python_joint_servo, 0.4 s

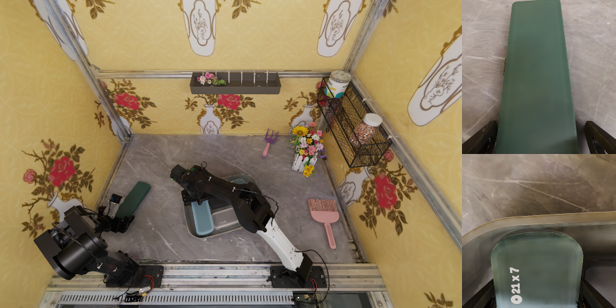R joints 55 138 121 -66 7 39, 300 93 45, 17 4 -98, 28 -96 1, 75. L joints 51 82 27 -14 40 65, 239 428 20, 67 -19 -72, -35 -93 -7, 88. Camera -133 -59 885, 64 1 -77, 0 -100 0
right.servo_j([0.964, 2.401, 2.120, -1.159, 0.121, 0.674])
right.gripper.move(0.075)
left.servo_j([0.883, 1.440, 0.475, -0.240, 0.700, 1.141])
left.gripper.move(0.088)

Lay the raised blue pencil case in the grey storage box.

right.servo_j([0.964, 2.373, 2.091, -1.139, 0.121, 0.674])
right.gripper.move(0.060)
left.servo_j([0.885, 1.439, 0.479, -0.223, 0.695, 1.137])
left.gripper.move(0.089)
